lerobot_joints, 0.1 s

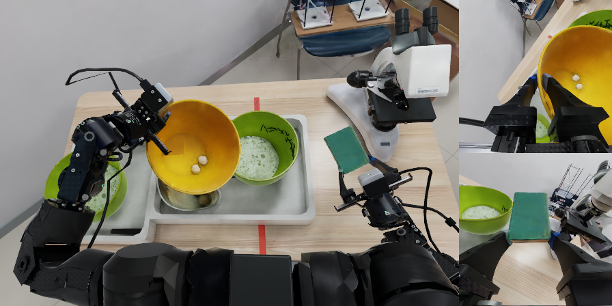R joints -34 59 -13 105 31 -15 29, 279 -210 204, 94 28 -21, 34 -89 30, 55. L joints -29 -65 14 107 -54 -27 52, 363 215 312, 68 -33 -66, -68 -63 -38, 6. Camera -4 10 864, 43 9 -90, 2 -100 -9
{"right_j1.pos": -33.6, "right_j2.pos": 59.0, "right_j3.pos": -12.9, "right_j4.pos": 104.8, "right_j5.pos": 31.0, "right_j6.pos": -15.1, "right_j7.pos": 29.0, "right_grip.pos": 54, "left_j1.pos": -28.9, "left_j2.pos": -65.3, "left_j3.pos": 13.9, "left_j4.pos": 106.9, "left_j5.pos": -53.8, "left_j6.pos": -26.7, "left_j7.pos": 52.2, "left_grip.pos": 6}

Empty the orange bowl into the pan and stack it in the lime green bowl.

{"right_j1.pos": -33.6, "right_j2.pos": 59.0, "right_j3.pos": -12.9, "right_j4.pos": 104.8, "right_j5.pos": 31.0, "right_j6.pos": -15.1, "right_j7.pos": 29.0, "right_grip.pos": 13, "left_j1.pos": -24.4, "left_j2.pos": -68.2, "left_j3.pos": 13.2, "left_j4.pos": 107.1, "left_j5.pos": -44.0, "left_j6.pos": -30.9, "left_j7.pos": 46.5, "left_grip.pos": 0}
